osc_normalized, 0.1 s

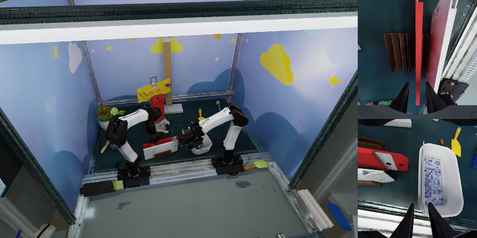R 103 -80 111, 63 -2 -78, 24 -94 22, 29. L 159 158 121, 3 -9 -100, -98 -22 -1, 32. Camera -795 143 1051, 77 -12 -62, -15 -99 0

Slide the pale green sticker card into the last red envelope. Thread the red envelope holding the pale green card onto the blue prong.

[0.000, -0.012, -0.023, -0.005, 0.002, 0.004, 0.39, -0.002, -0.002, -0.017, 0.000, 0.000, 0.000, 0.31]
